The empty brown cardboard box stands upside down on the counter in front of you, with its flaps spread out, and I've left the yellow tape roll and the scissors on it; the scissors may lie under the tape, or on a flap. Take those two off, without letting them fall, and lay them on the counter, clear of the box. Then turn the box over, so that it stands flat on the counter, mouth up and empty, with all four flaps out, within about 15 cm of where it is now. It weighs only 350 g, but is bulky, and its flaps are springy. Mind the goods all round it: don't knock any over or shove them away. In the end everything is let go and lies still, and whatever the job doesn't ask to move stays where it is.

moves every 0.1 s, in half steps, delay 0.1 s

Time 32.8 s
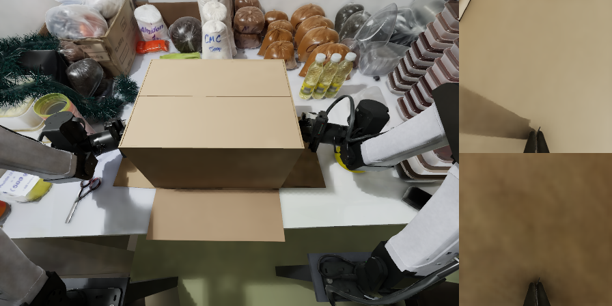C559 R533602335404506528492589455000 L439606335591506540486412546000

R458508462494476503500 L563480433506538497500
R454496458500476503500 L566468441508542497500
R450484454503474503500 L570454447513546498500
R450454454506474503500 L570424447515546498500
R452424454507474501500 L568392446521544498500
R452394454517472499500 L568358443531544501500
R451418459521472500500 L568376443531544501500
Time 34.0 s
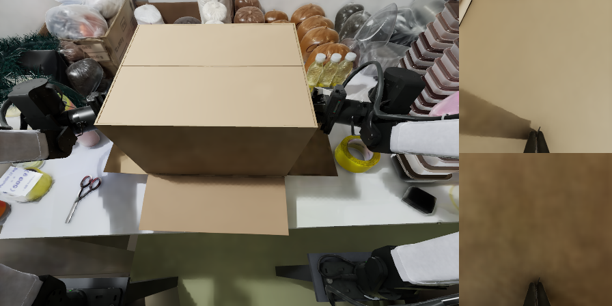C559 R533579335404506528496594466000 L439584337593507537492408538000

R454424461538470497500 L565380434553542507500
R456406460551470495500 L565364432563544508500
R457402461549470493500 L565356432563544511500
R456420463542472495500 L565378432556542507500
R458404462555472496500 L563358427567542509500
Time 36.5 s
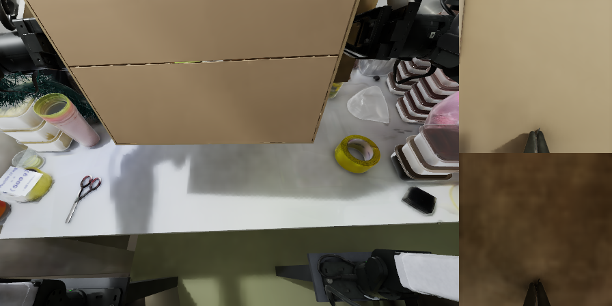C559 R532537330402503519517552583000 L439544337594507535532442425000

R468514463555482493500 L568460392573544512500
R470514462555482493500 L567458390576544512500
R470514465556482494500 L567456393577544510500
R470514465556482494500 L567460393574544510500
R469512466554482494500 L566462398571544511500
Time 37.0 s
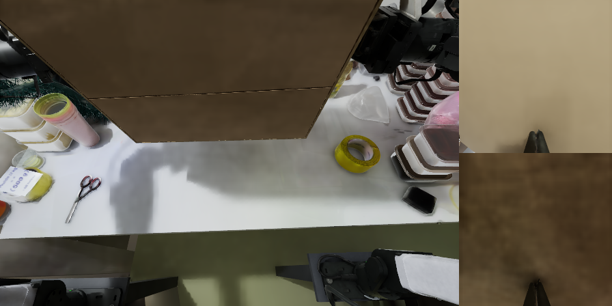C559 R533537327402503519519518596000 L439544333593508535536476410000

R467510465554482494500 L564466399571544511500
R467508468555480493500 L564466402574542510500
R466508469555480493500 L565468405571544511500
R466504472559480494500 L563468409571544511500
R465498473562480494500 L564466412573544512500
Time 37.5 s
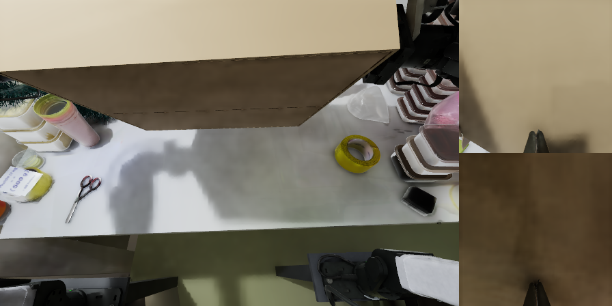C559 R533538326402503519519484597000 L440543331593507536535512407000

R466510472556480494500 L564470412573544512500
R465520471555480493500 L565474413571542511500
R466536472555480493500 L565486416574542510500
R465548473555480493500 L565502416571542511500
R463570478554480494500 L564524418569542511500
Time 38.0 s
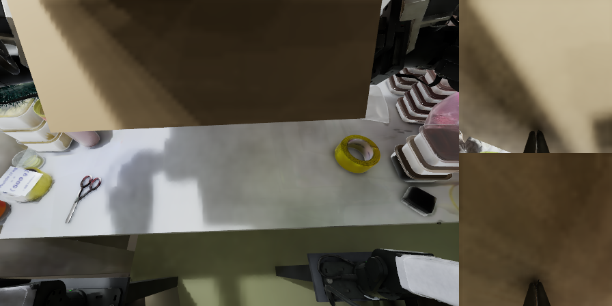C559 R533539326402503519515447584000 L440545331593507536529548417000

R462582479554480494500 L565536422571542511500
R462594479546478493500 L566550425567544509500
R461602484544478494500 L566562430561544510500
R460602485544478494500 L566568436556544510500
R459596482539478495500 L566568436549544509500
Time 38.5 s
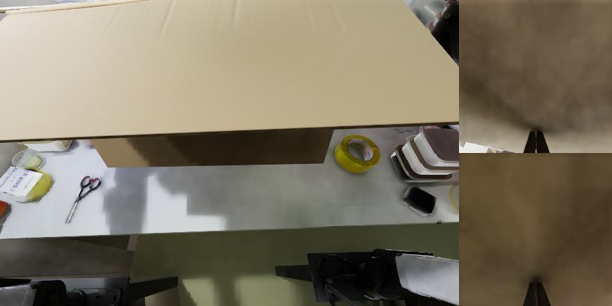C559 R533553327402502520509419557000 L440556330593504537519580442000

R458580478532478497500 L568556434543542506500
R459566477524478497500 L568542434538542505500
R459560474515478498500 L566536436529540504500
R458554472513478498500 L568530437524540503500
R458548472511478499500 L568524437523540502500
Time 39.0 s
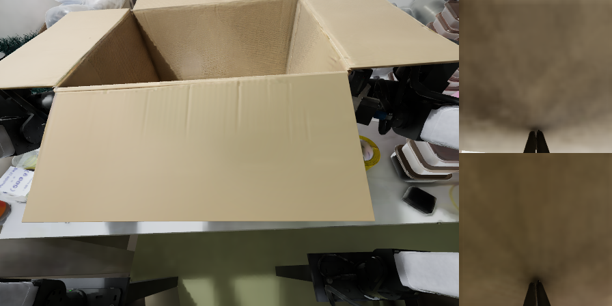C559 R534564328402503519505407537000 L440567331593504535511592461000

R458544472508478500500 L566522436518540500500
R457538470501480501500 L568518434511540499500
R457536470501480501500 L568518434510540501500
R457538470499478501500 L568518434511538499500
R456542471496478502500 L566516436516538501500
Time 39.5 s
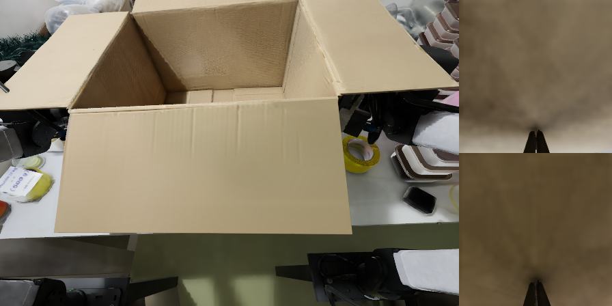C559 R534568329402502520503403526000 L440571331594504535507595470000

R457536470496478502500 L566512436510538498500
R457530467493478502500 L566510436504538498500
R456524465490478502500 L568506434501538496500
R456524465490478502500 L568504434500538497500
R456524465490478502500 L568504434497538497500
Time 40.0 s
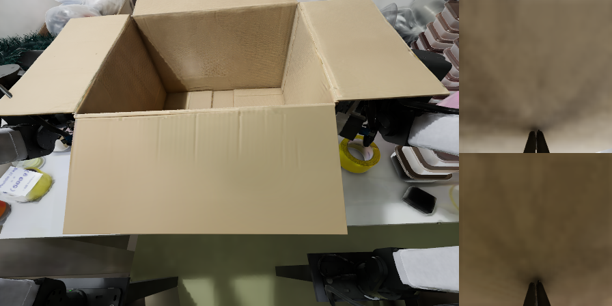C559 R534570329402503520502403523000 L440572331594503535505597476000

R456522465490478502500 L568502434498538496500
R456520465490478502500 L566492436506538497500
R456520465490478502500 L566496436500538497500
R456516465492478503500 L566498436498538496500
R456514465493478505500 L566488436507538495500
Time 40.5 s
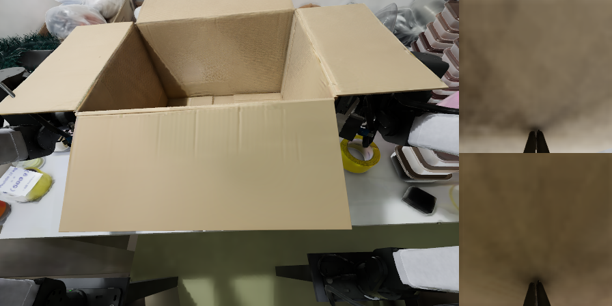C559 R534571329402503520502403525000 L440574331594505535505596473000

R456516465492476503500 L566490436504538496500
R456524463480476504500 L566498436496538496500
R454522464485476502500 L566500436496538496500
R456516465489476503500 L566496436498538496500
R456514465492476503500 L566494436501538496500
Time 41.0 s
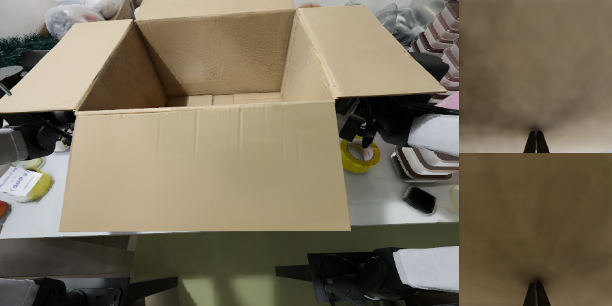C559 R534571329402503520502403525000 L440573331594504535505596474000

R454512467492476503500 L566494436501538496500
R454512467492476503500 L566496436501538496500
R456512465492476503500 L566498436500538497500
R456512465492476503500 L566500436498538496500
R456512465492476503500 L566496436501538496500
